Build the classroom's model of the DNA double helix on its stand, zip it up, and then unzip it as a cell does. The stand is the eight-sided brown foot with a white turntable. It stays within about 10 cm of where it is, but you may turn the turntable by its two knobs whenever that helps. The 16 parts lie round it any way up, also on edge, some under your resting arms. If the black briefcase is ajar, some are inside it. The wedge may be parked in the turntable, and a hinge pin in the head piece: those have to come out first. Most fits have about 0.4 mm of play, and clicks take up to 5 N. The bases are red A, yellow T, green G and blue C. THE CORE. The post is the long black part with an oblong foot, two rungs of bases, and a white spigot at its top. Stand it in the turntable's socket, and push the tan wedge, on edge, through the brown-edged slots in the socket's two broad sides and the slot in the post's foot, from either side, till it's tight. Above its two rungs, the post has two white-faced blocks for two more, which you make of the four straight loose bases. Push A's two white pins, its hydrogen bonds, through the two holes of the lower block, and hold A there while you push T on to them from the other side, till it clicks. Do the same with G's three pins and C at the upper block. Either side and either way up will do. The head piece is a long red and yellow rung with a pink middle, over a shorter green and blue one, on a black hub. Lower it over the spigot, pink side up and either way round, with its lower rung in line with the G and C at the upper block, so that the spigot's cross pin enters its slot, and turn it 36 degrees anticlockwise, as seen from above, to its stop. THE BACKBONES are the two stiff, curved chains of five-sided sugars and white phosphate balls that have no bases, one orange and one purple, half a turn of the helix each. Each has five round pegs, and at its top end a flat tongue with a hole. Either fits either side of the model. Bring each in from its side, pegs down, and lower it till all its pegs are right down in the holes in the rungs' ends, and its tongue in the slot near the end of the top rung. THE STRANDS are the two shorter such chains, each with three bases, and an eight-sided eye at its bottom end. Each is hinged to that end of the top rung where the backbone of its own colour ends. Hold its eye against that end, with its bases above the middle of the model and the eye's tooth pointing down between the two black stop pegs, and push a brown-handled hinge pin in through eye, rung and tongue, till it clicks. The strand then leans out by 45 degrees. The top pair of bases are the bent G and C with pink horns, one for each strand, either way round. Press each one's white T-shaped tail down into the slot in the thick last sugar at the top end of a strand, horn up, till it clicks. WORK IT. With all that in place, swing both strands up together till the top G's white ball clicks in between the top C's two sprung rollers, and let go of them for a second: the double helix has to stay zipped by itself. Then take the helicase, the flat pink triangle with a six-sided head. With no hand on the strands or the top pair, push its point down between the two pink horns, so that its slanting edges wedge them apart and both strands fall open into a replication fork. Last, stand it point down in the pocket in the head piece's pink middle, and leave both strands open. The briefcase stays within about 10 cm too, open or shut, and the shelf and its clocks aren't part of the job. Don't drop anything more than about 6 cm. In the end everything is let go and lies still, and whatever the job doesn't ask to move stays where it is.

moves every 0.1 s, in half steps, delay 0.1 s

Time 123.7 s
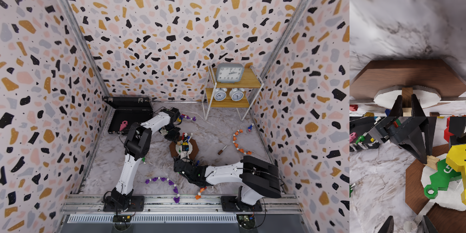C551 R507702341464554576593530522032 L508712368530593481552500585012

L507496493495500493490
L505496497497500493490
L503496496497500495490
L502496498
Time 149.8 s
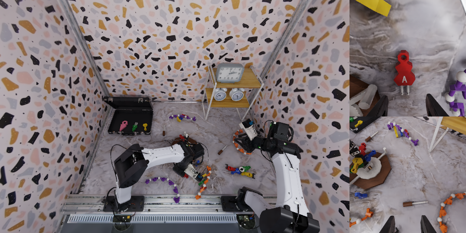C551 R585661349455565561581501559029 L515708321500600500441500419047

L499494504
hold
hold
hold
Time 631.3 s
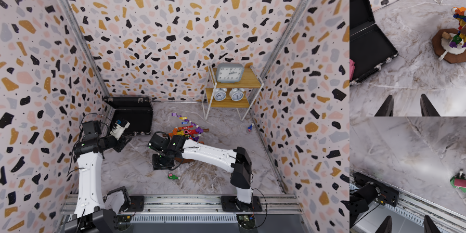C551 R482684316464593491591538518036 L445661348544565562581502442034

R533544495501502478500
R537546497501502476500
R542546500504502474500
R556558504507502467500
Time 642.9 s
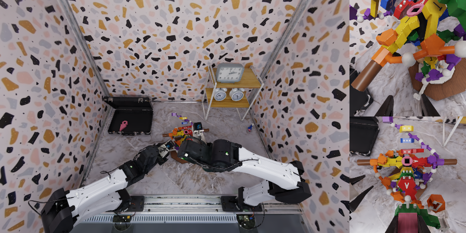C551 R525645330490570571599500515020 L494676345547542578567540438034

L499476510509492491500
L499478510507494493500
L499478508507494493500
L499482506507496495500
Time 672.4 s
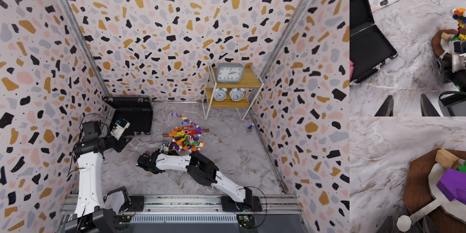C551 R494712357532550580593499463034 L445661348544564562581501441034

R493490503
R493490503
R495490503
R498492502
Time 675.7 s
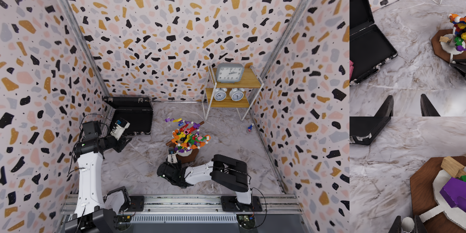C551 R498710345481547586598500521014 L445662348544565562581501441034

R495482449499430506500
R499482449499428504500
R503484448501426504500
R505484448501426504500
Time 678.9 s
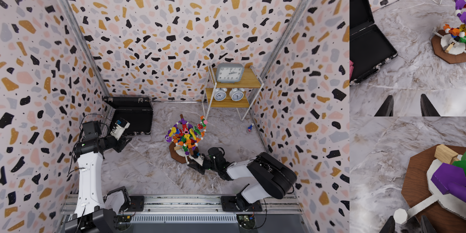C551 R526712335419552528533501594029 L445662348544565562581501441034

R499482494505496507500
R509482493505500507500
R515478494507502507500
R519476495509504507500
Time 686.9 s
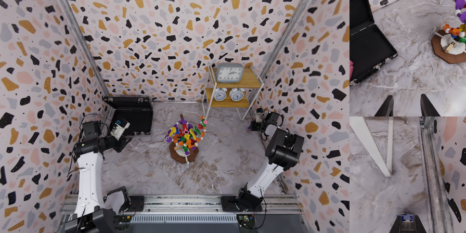C551 R643703404508571570600493495013 L445662348544565562581501441034

R497450493498500502490
R500432500502500498490
R503416505507500495490
R503418508509500493490
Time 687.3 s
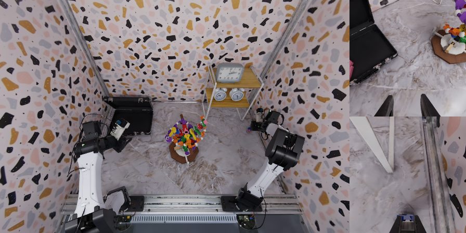C551 R642702403506575566600496496013 L445662348544565562581501441034

R503428507511500494490
R501446504509500495490
R502456502507498497490
R501458504507498495490
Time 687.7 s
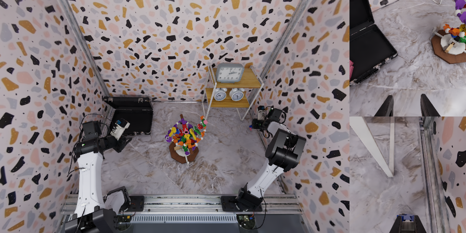C551 R643698404507574567600495496013 L445662348544565562581501441034

R501456504509500495490
R503458507509500495490
R503466505507500497490
R501482504
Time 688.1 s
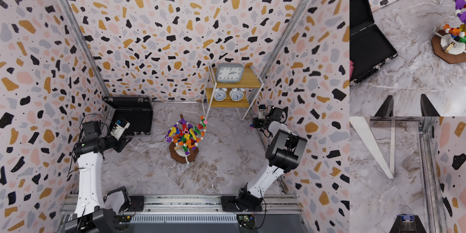C551 R643694404508572569600494496013 L445662348544565562581501441034

hold
R498508498
R498508498
R498508500
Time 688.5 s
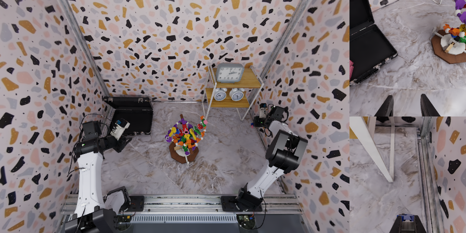C551 R643692404508571570600493496013 L445662348544565562581501441034

R498506500
R498506500
R500506500
R500506500
R500506500
R498506500
R489496494497502506490 L484494542486464500500
R478488487494506511490 L466486584472430500500
R472478484494508515490 L487464630476412497500
R470464482496512516490 L503442658489404494500
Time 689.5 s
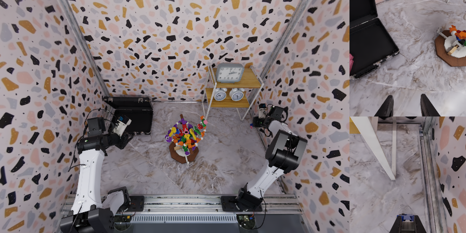C551 R640693403506574567600497495013 L446660356534572561590495456034

R454426479499518522490 L537438653502406488500
R439394477500522526490 L554426643515410482500
R414370479503526533490 L575420626524416475500
R400362477505530537490 L588420616531420468500
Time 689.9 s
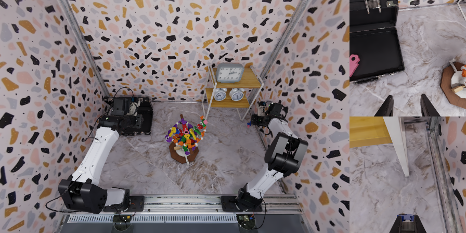C551 R631681401502574567599508489013 L460653377517572567599490487034

R389374472504532543490 L603424596534424460500
R388386466501534547490 L612424581537428457500
R388392462501536551490 L621428560537440455500
R388390462502538555490 L629432545537450455500
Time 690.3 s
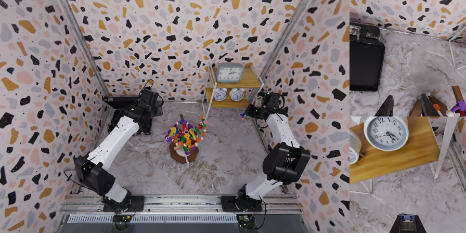C551 R611660399494571571594528480013 L483645387509561578596473510034

R379398486507540562490 L616446525530462460500
R369406509510540568490 L601456515525470467500
R360436534508538572490 L569466510520476473500
R355460550504536573490 L551470509515480478500
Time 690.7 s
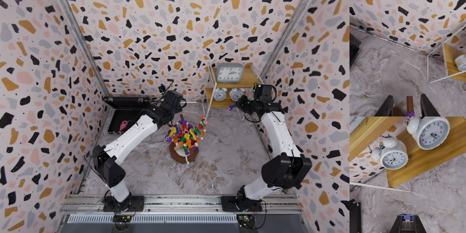C551 R590645398485565575581552472013 L502640388510553584590459515034

R355478554498534572490 L525478512512482486500
R352490557493534574490 L510480514510486489500
R350492545490532571490 L500488514509488495500
R349486535490530571490 L498490514507490497500
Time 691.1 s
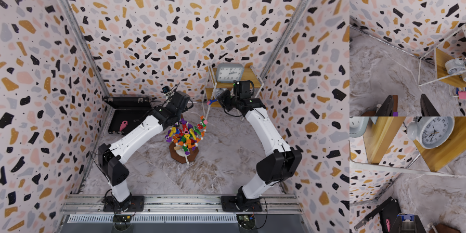C551 R562643403471560574556574462013 L507638387510550586586453517034

R349484521489524565490 L498490514507492497500
R351486511487520561490 L500490512507492497500
R374492504487516547490 L501492510506494499500
R395496501489512537490 L501494508504496499500
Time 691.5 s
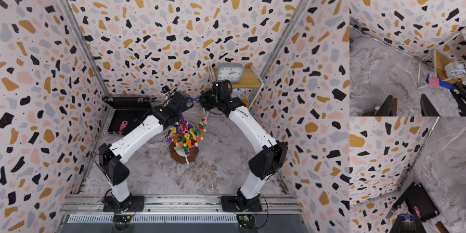C551 R534643403457556571530583453013 L507638389508548587585451519034

R429498504492510527490 L502496502
R448498509495510520490 L502496500
R474496514500510512490
R489494519503510508490
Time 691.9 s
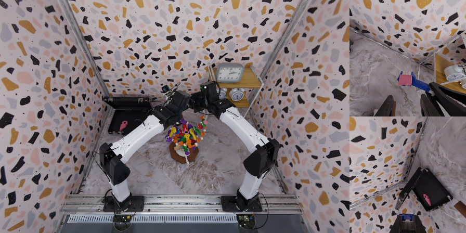C551 R521643400450555567519583447013 L507637389507547588585451520034

R501496520503510505490
R505496521504508503490
R505498519504506501490
R503498519504506501490
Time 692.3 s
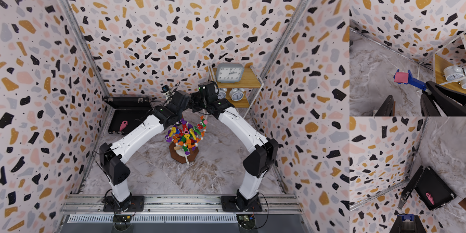C551 R520643400450554568516583446013 L507637389507546588585450519034

R504498517504506501490
R504500513
R503498507
hold
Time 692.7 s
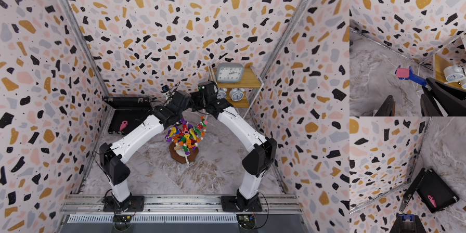C551 R520643402452553570515584447013 L507637389507546588585450519034

hold
hold
hold
L499506510498510500500
L495508520496518499500
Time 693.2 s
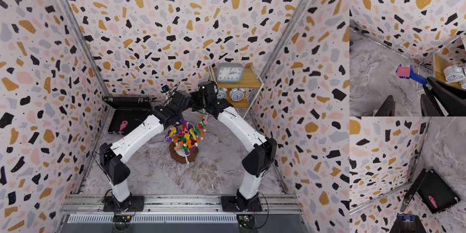C551 R520642402452552570515584447013 L507637389507547588585450519034

L493510523496522499500
L489510521496518501500
L491510517496518501500
L496504514498518500500
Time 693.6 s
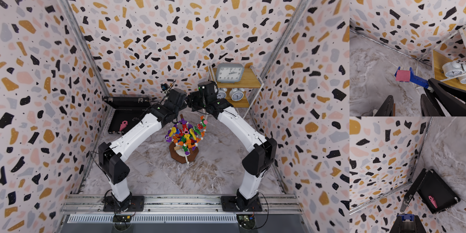C551 R520642402452552570515584447013 L507638392515549586585450514034

L493504517498518500500
L491504519498518500500
L491506519498518500500
L494506513500516500500
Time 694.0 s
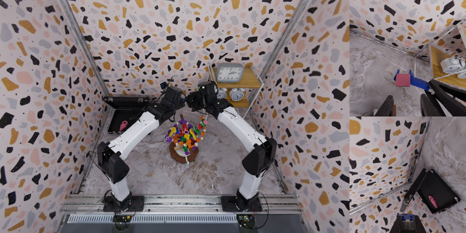C551 R520642402452552570515584447013 L506639394521550584586449509034

L497504510500512500500
L499504506502508502500
L497504504
L495504505
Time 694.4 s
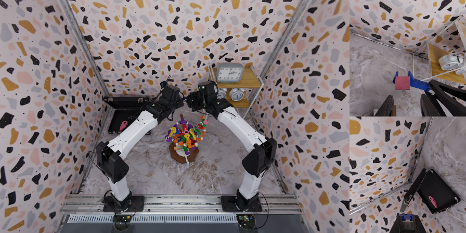C551 R520642402452552570515584447013 L506639395526551582586449505034

L493504505
L493502505
L493498503
L496496501
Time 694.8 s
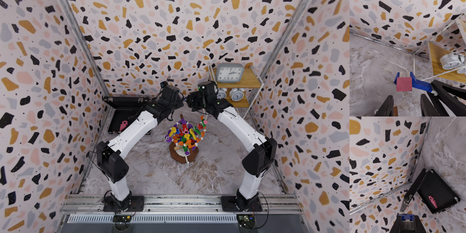C551 R520642402452552570515584447013 L506640396526551582586450504034

L498496500
L498496498
L498496498
L498496498
L498496498
L498494498
L498494498
L498494498
L498496498
L499500506
L500504514
L499506518
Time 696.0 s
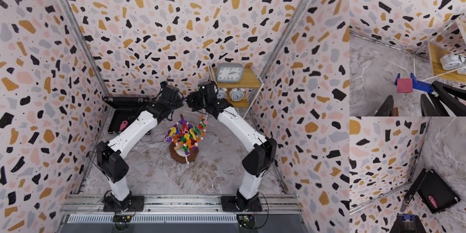C551 R520642402452552570515584447013 L506640396526551582586450504034

L503508523
L507512521
L511516524498500500500
L512520528
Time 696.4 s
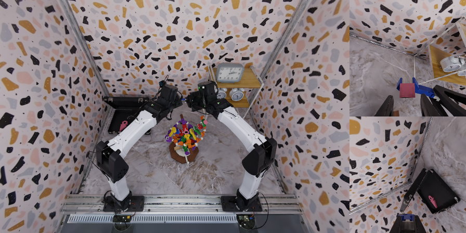C551 R520643402452552570515584447013 L504640397526550583586449504034

L512520526
L511516522
L510510516
L510506514
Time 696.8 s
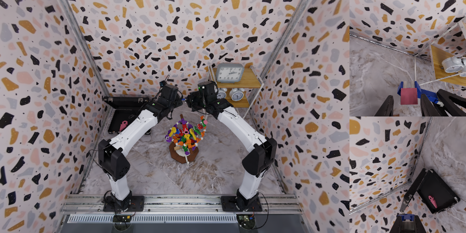C551 R520643402452553570515584447013 L505641399525550583586449505034

L508508513
L508508513
L506510511
L505508507
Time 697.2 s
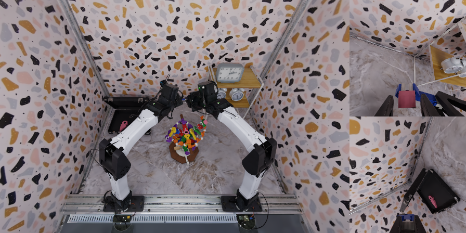C551 R520643402452553570515584447012 L505641400526550583586449504034

L504504503
hold
hold
hold
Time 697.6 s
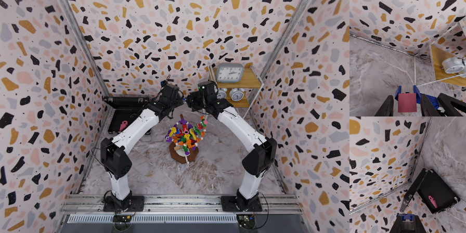C551 R520643402452553570515584447012 L506642401526551582586449505034

hold
hold
L500500500500500498466
L500500500500500498466
L500500500500500498482
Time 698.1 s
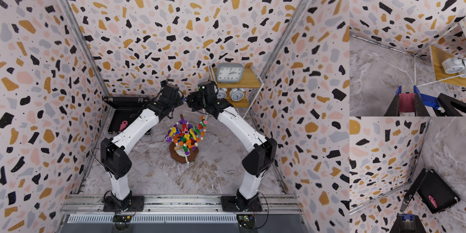C551 R520643402452552570515584447012 L506642401526551582586449505019

L500500500500500500482
L500500500500500500482
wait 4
R500500500500500500516
R500500500500500500516
R500500500500500500513
hold
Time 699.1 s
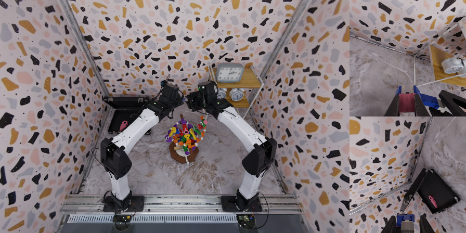C551 R520643402452552570514584447027 L506642401526550582586449504019

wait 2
R507494491
R515486480
R518482472502500500500
R521474465
R532478458500504498500
R543488456497506493500
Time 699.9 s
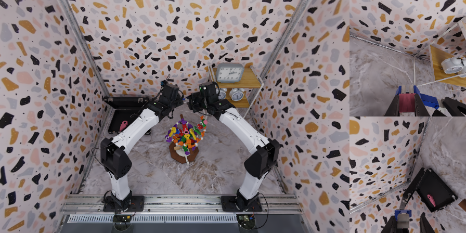C551 R522641398452552570514584447027 L506642401526550582586449504019

R541496429491508477500 L494518473493528523490
R536498406485510463500 L488534446483554546490
R510502378488504444500 L473532421481574560490
R484502356492498430500 L464514402481584560490
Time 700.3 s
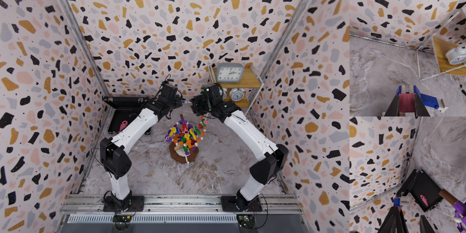C551 R525641389459560568522579443027 L505646399530558576591459495019

R476502347501490421500 L458484385489588551490
R484506348508488414500 L457464377494592542490
R486514363521486410500 L459460365497596534490
R480520374530484405500 L464462359498598530490
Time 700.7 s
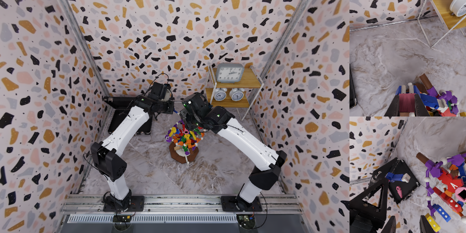C551 R513638363471570565553569450027 L497647386539571558591482462019

R467522380539478409500 L470464358503598523490
R460512383547474412500 L476462359506598515490
R438516396550472431500 L488470373511596506490
R416520411550472449500 L500474389516592498490
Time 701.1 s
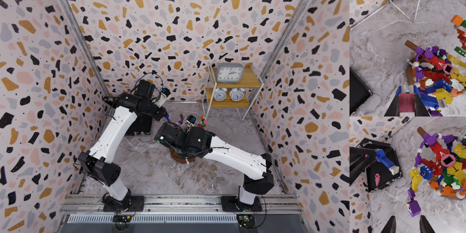C551 R500641338483567572584548475027 L490642371551576540568493427019

R419544446540480463500 L511492413517580492490
R423558473528488474500 L514508431514570490490
R448552495521496481500 L514518443509556491490
R465544505516500484500 L513518453506546489490
